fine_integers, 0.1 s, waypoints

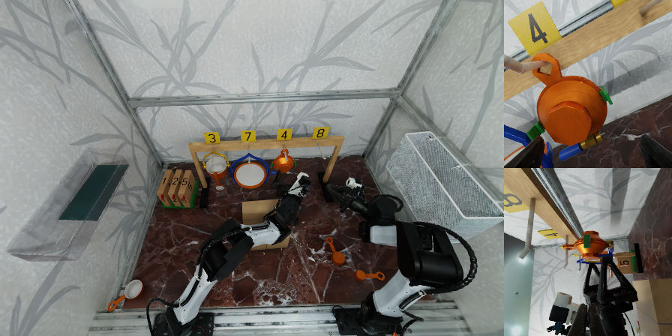R 399 -235 210, 63 77 10, -6 18 -98, 0. L 461 -87 210, 99 -8 12, -2 -90 -44, 89. Camera -54 50 869, 65 1 -76, -2 -100 -3
39869,-23487,21045,-13500,6072,-4303,0,46076,-8674,20977,-18512,5101,-21163,8933

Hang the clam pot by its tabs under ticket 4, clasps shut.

39881,-23454,20987,-13553,6231,-4323,0,45974,-8270,22130,-20024,788,-21632,9040
